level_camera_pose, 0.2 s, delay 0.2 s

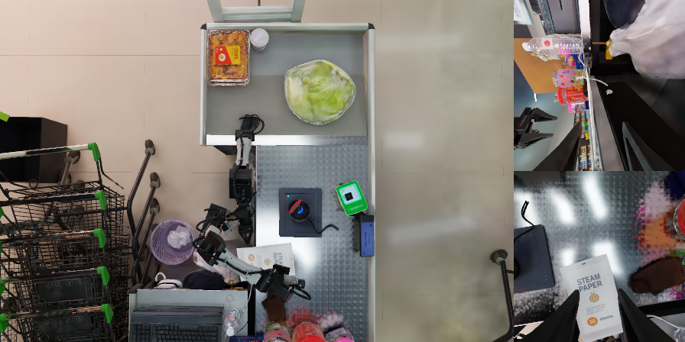R 92 1831 -411, 40 91 -6, -17 1 -99, 51. L -80 1980 -280, 11 21 -97, -2 98 21, 54. Camera 1976, -2 100 2, 100 2 0
R523958147540591494483501401051 L480995180511521403498598521054

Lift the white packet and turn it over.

R520953147541591492479501402050 L479993178512516402498599516054
